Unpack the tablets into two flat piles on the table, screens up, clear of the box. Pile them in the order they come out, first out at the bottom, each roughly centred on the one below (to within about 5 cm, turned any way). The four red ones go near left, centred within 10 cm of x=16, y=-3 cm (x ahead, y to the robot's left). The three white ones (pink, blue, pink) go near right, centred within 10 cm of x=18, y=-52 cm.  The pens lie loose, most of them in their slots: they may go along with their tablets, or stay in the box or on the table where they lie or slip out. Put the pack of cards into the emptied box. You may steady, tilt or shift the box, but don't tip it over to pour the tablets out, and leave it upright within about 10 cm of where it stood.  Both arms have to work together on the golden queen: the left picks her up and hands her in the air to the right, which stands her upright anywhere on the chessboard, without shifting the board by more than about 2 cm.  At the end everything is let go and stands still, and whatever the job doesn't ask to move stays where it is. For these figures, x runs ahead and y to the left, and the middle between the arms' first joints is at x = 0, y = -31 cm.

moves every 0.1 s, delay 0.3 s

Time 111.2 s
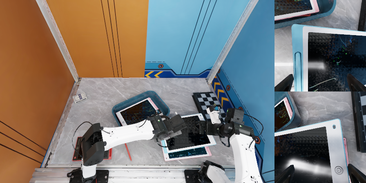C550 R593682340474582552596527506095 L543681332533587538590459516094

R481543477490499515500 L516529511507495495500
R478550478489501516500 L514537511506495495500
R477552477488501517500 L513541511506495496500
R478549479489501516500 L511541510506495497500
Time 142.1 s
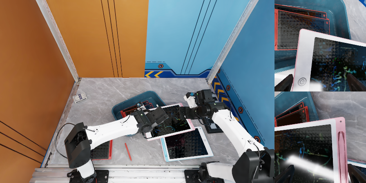C550 R569681358464585538593532518095 L520679348517581556587461530095

R510511464491500507500 L532507484499504497500
R508511462490499508500 L531507484499503497500
R509513459490500509500 L534507483499504498500
R512514457489501509500 L537508481499504498500
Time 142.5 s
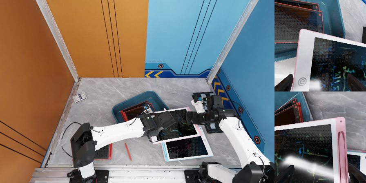C550 R577682351466585540594531514095 L527679344520580556588460526095

R513515453489502509500 L540510478499505498500
R512516453489501511500 L541511478499505497500
R503516460489500511500 L533510483499503497500
R500524462489500511500 L532518484499503497500
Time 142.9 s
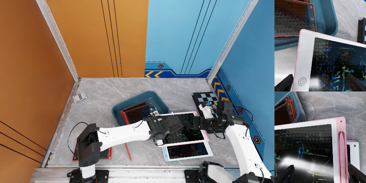C550 R586682344470586542595529508095 L537679339524580555589459520095

R499533463490501512500 L533526485499503496500
R497531465489502512500 L531525487499503496500
R493536472490502512500 L528531489499502495500
R489539480492501511500 L524535493500501494500
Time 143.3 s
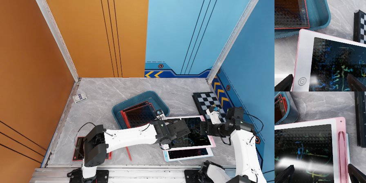C550 R593685338472586543596529505095 L543680336527580554589458517095

R486546480491502512500 L521542494500500494500
R483546480490502513500 L518550493499500496500
R484543482490501512500 L515552492499500497500
R485543482490501512500 L512550492498500498500
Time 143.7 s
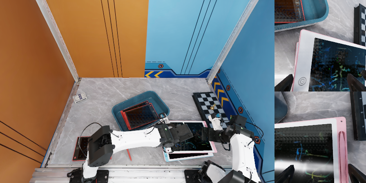C550 R597695335474586543596528502095 L547686334529579554589458515095

R490537483490502509500 L500548491498500503500
R496531483491503505500 L489547491497500508500
R501526485491503502500 L479546490497499512500
R509521486491504501500 L466544489497499516500
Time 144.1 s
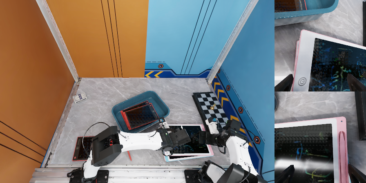C550 R597705335474586543596528501096 L548697334527580554590460515095

R516518486491504499500 L456542488496499518500
R522515486491504498500 L449541487495499521500
R521514487492504496500 L448536490496499522500
R516499489492503497500 L456516490496499518500
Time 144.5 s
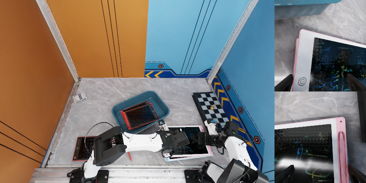C550 R598709335473586544596529502095 L548703334528580553590459515095

R511485490493502498500 L462500489496500515500
R511488490493503497500 L461501490496499516500
R512499487492504496500 L459508491497499518500
R512512482488505496500 L455521492497498521500
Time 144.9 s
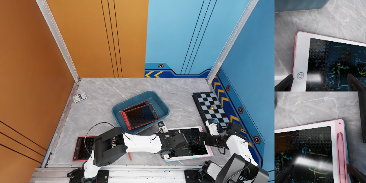C550 R598707336469584544594533504095 L549704332530580552589457514095

R514516482488505495500 L451530492496498524500
R516516484488505494500 L451531493496498524500
R517515485489505494500 L451531493496498524500
R516515486489505494500 L452530493496498523500
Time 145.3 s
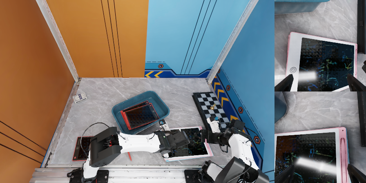C550 R597702337466582546593535506095 L551698332536577552586451513095

R515513488491504493500 L456527494497498521500
R512510491493503493500 L463521495498499519500
R510507493495502494500 L470514497499499515500
R507506495496501495500 L477509498499499512500
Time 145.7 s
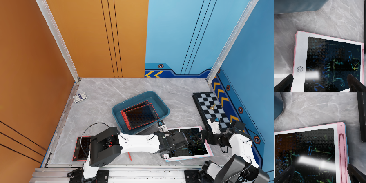C550 R598703335466583544593536503095 L547701331531581551589457514095

R505504496497501497500 L481508498499500510500
R502503498 L485506498499500508500
R501502499 L490504499499500505500
L494503499499500503500
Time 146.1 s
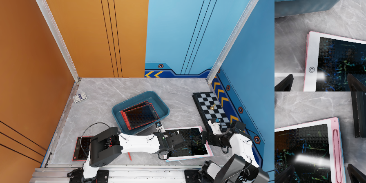C550 R601705333472587540595531500095 L542704330523583550592465515095

L497502499
hold
hold
hold
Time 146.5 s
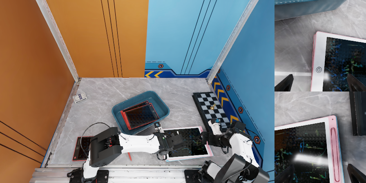C550 R601706333473588539595530499095 L539705330519585550594470516095

hold
L502499500
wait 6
R499493500 L501494500
R499487500 L501488500
R496466503 L499472501
R494445507501498499500 L499456502
R484444516502496497500 L494450505499499499500
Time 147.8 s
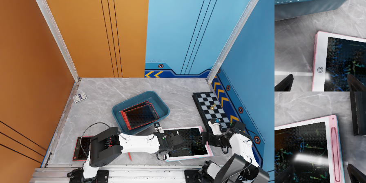C550 R601706332472588539595531499095 L539705330518585550594470516095

R472457517500495498500 L487454508499498500500
R467475514497496499500 L479467510498497503500
R470486517496498498493 L472482513496496505495
R473490524498499496493 L470488515495496505495
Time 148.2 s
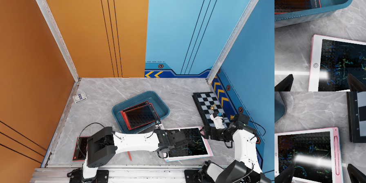C550 R598692337472587541596529505095 L539694330520584550593468516095

R473494529499499495500 L470491516495496504500
R474495534502499494500 L470493516495497503500
R475493538504499493500 L469498514495497503500
R475492540505499493500 L468503513495498504500
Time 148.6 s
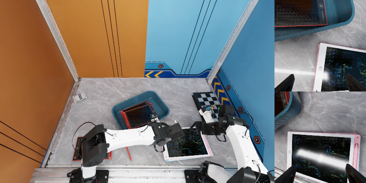C550 R585689341467588533594530514089 L532688335515586549593471522091

R474492542506498493494 L468506513495498504493
R473492542506498494494 L469506513495498504493
R472492542506498494500 L470505514495497503495
R471491542507497494500 L471504514495497503495
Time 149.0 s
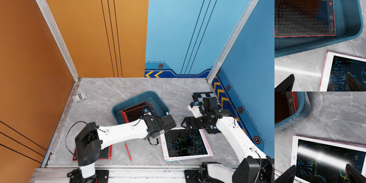C550 R574690349468590528594527521088 L522687341510587548592473529089

R469491541507497494500 L470504514494497503500
R469491540507496495500 L470505513494498503500
R468492540506496495493 L469505513494498503500
R468492540506496495493 L470505512494498503500
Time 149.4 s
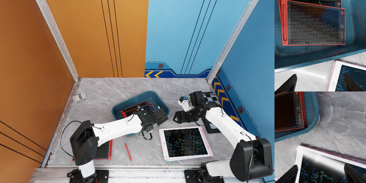C550 R564691358469592526593523528083 L513688347505589546591477535081

R467492539506495495500 L471504512495498503500
R466493538506495495500 L471504512495498503493
R466493537505495495500 L470505512495498503493
R469494533505495495500 L472505511494498503500
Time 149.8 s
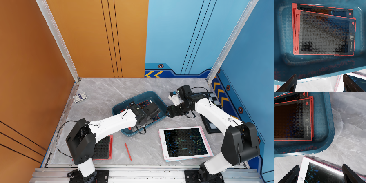C550 R551691369470592525591520536077 L503689353500591542589480542080

R479495524504497495500 L479504507495500502500
R483496519503497495494 L483503504495501502500
R485496517503497495494 L486503503496501502500
R484496518503497496500 L486503503496500502500
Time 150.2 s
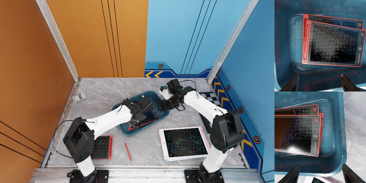C550 R542691378470592525589517542077 L495690358496592540587483547074

R486497515503497496500 L487503503496500501500
R489497512502497496500 L489503502496500501500
R490497511503498496500 L490503501496501501500
R491497510503498496500 L492503500496501501500
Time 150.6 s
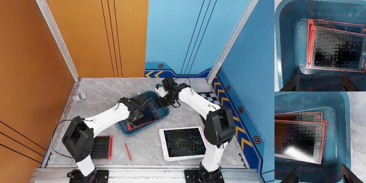C550 R537691383471593524588516545071 L491690360494592538586485548074

R491497509503498496500 L492503501497501501500
R491496510503498496500 L493503501497500501500
R492496510503498496500 L493503501497500501500
R494497508503498497500 L494503500497501501500
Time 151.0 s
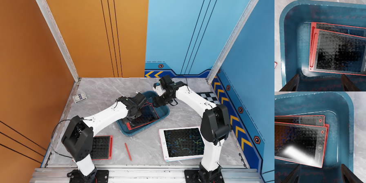C550 R534691385472593524587515547071 L488690362493593537586487550074

R496497506503499497500 L496503499497501501500
R498497505503499497500 L497503498497501500500
R498497505503500497500 L498503498497501500500
R497497505503500497500 L498503498497501500500
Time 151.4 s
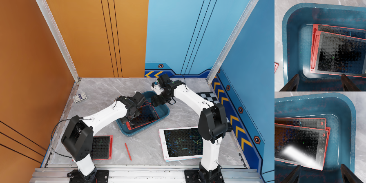C550 R532691386472593523587514548071 L487690363492593537585487550074

R497497506503500497500 L498503498497501500500
R497497505502500498500 L498503498
R499499503 L499502499
L500502499
hold
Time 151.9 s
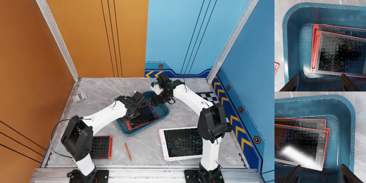C550 R531690387473593525586512549071 L486691362493593536586488550074

hold
hold
hold
hold
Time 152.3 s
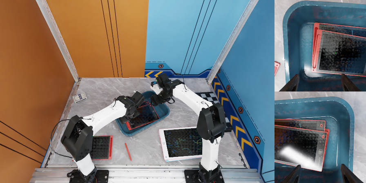C550 R531690388474593525587511549071 L486691362493594534586488550074

hold
R500510500499505504500 L499512510499503503500
R500521500497510507500 L499523519498506504500
R500521499497510506500 L500520519499506504500
R499522500497510507500 L503520519501506502500
R497519504499509508500 L507516518502507500500
R497522503499508508500 L506518518502506500500
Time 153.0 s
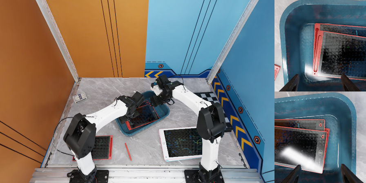C550 R532694387474594524588513545071 L485696364490594531587493548074

R498517502499506506500 L504515514501504501500
R497514502500504505500 L505514509501503500500
R497513502500503504500 L506512506
R498515501500503503500 L506513505
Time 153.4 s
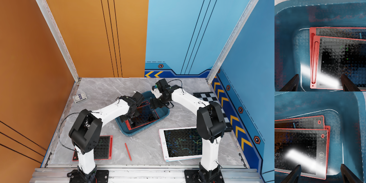C550 R531700386472593524591517538071 L485702369490594531590495544074

R498515500499502503500 L505514503
R498514499499501503500 L504514501
R498513498 L504513501
R497513498 L505513501
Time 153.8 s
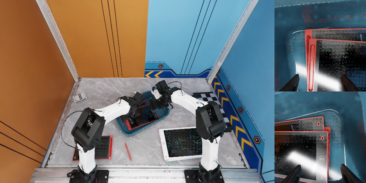C550 R530703387471592526591519536071 L486705370490594532591495542074

R497513498 L505513501
R498511498 L504510500
R498509497 L504507500
R498506496 L504504499
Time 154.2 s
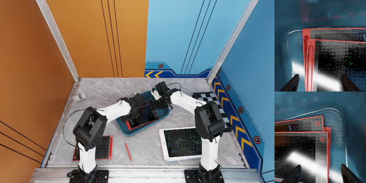C550 R530706388470592526591519536071 L487708371490594532591495542074

R498506496 L503504499
R499506495 L503504499
R499506495 L503504498
R499504496 L502504498
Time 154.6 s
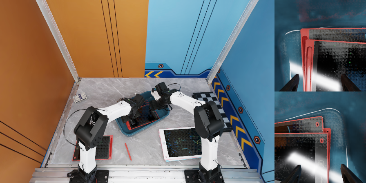C550 R530707388470592526591519536071 L487709371490594532591495542074

R498501499 L501503498
hold
hold
hold
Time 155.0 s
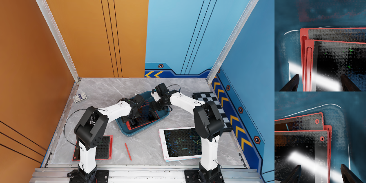C550 R530709387470592525591521535071 L487710371490594532591495542074

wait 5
L499506499
R500500499 L498512497
L497516496499500501500
L498515496498500501500
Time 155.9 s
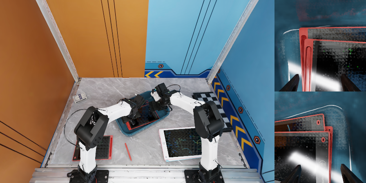C550 R529708387469592525591521535071 L487710371491594533591495542074

L501509499
L500508499
L503507500
L506506502498500501500
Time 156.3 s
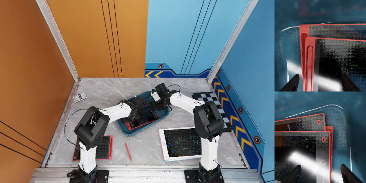C550 R529709387469592525591521535071 L487713370490594532591495542074

L509506503
L510506503499500500500
L509506501
L509505501
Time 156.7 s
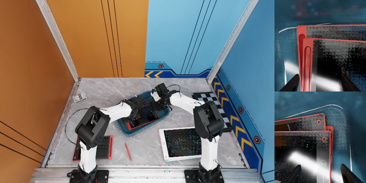C550 R529709387469592525591521535071 L488713372491594533591494541074

R501506499 L508505501
R502513497 L505505500
R501515498 L500505496499501496500
R499512502 L498504494500502492500
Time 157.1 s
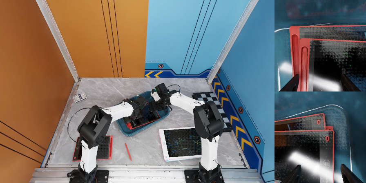C550 R529709387469592525591521535071 L491713373491594534591494541074

R497508507 L497502494504504485500
R496508508 L498501495506505480500
R494508503500500500500 L499503495502504484500
R492507498 L500507496498503490500
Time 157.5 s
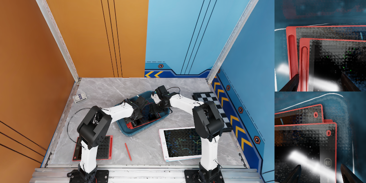C550 R530712385469592524591521535071 L491713373494593537591489540074

R490504498 L505504500498503494500
R491501499500499501500 L506502502500503495500
R492500501500499502500 L509499504501503493500
R492499501 L511497505501503492500
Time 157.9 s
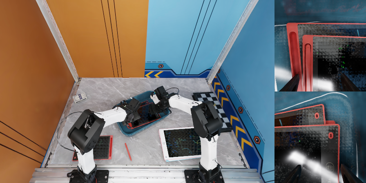C550 R528714384469592523591522535071 L490713371507591541590477537074

R490498501500498503500 L512496506501502492500
R488498500500498504500 L514495507502503491500
R488497501500498504500 L516493507503503491500
R489495503501498504500 L514492508503503491500
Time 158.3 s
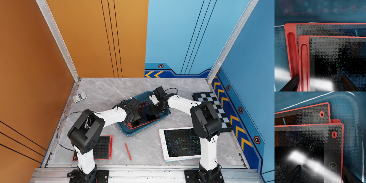C550 R527714384469592523591522535071 L490713371508591541590476536074

R490494505502498504500 L513492508503502492500
R490494505502498504500 L513491508503502492500
R490494505502498504500 L513492508503502492500
R490494505502498504500 L513492508503502492500
R490494505502498504500 L513492508503502492500
R490494505502498504500 L513492508503502492500
R490494505502498504500 L513492508503502492500
R491494504502498504500 L513492508503502492500
R492495502501498503500 L513492508503502492500
R493497500500498503500 L513492508503502492500
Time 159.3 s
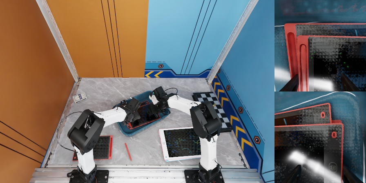C550 R527714384469592523591522535071 L490713371508591541590476536074

R493497500500498503500 L513492508503502492500
R494498498 L513492508503502492500
R495499497 L513492508503502492500
R495499497 L513492508503502493500
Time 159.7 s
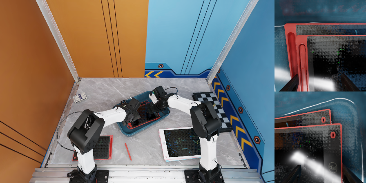C550 R526713386468591525591522536071 L490713371508591541590476536074

R495499497 L514492508503503493500
R496500497 L514492507503503493500
R496500497 L513492508503502493500
R497500497 L513492508503502492500
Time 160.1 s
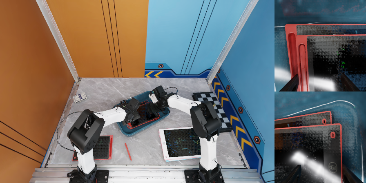C550 R526713386467591525590523536071 L490713372508591541590475536074

R498500497 L514492508503503492500
R498500497 L514492508503503492500
R498501497 L515492507503503492500
R499501497 L515492507503503492500
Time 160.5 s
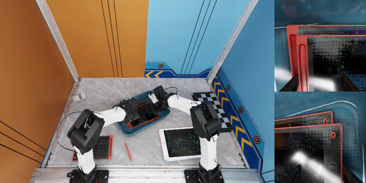C550 R525713386466591525590524537071 L489713372508591541590476537074

R499501497 L515492507503503492500
R499501497 L516492507503503492500
R499501498 L516492507503503492500
R499501498 L516491507503503492500
R499501498 L516492507503503492500
R499501498 L516492507503503492500
R499501498 L516491507504503492500
R500501498 L516492507503503492500
R500501498 L516491507503503492500
R500501498 L516492507503503492500
R492497494498498504500 L518489509505501490500
R483494490496496509500 L520485511506500488500
R481487491496496512500 L522478514508498485500
R480481493496497514500 L526471517510496481500
R479475494497497516500 L530464520512495478500
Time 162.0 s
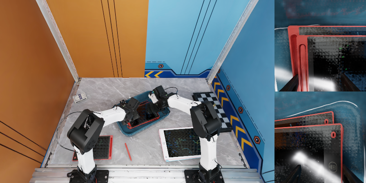C550 R525712386465590524589525537071 L489713372507591541589476538074

R478470496498497517500 L535458524515494475500
R481468496499497514500 L536454524515496476500
R484467496499498511500 L537451524516497476500
R486461496500498508500 L538445525516499478500
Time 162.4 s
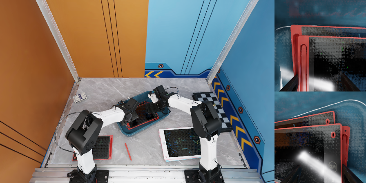C550 R523711385458588521587532536071 L487712371506591541587475542074

R488463496500499507500 L539445527516501478500
R490468496500499506500 L540447528517502479500
R492467494500499505500 L540442528517503479500
R494473493499500504500 L541443529517503479500
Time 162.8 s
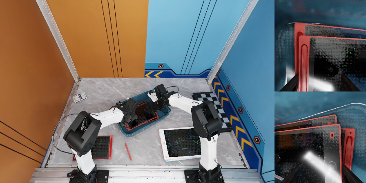C550 R521708385453586519585537537071 L485712369506591540584474547074

R495476493500500503500 L541443530517503479500
R496480493 L542445531518503479500
R496482494 L542447532518503479500
R497483494 L542447532518503480500
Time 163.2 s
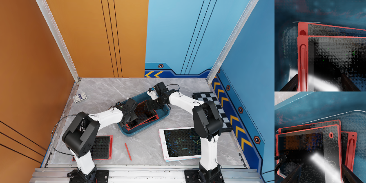C550 R519704385451585519584540538071 L485710368506592540584474548074

R497483494 L542447532518503480500
R497483494 L542447532518503480500
R497483494 L542447532518503480500
R497483494 L541449532518503480500
R497474493 L540441531517503480500
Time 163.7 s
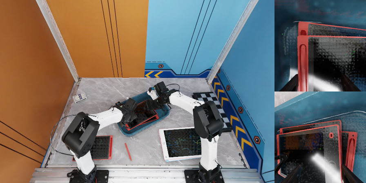C550 R519704385451585519583540538071 L485710368506592539584474548074

R497474493 L540442532517503480500
R497475493 L540443532518503480500
R497479493 L540449532518503480500
R498473492499500502500 L539442531518504481500
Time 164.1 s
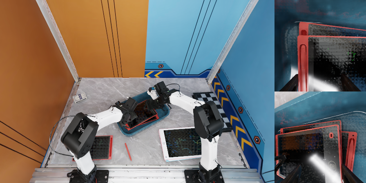C550 R519702385451585519583540538071 L485708368506592539583474549074

R498475492 L539444531517504481500
R498476492 L539445532518503481500
R502471494499501500500 L535441529516503483500
R505465496498502498500 L530435527515502485500
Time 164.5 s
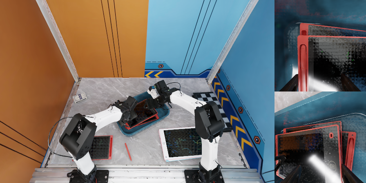C550 R519699385451585519583540538071 L485704367506592539583474549074

R505467496499502498500 L530438527515502485500
R507474496500503498500 L527445525514502486500
R509484494499503497500 L524456523513502488500
R510485495499503496500 L523462523512502489500
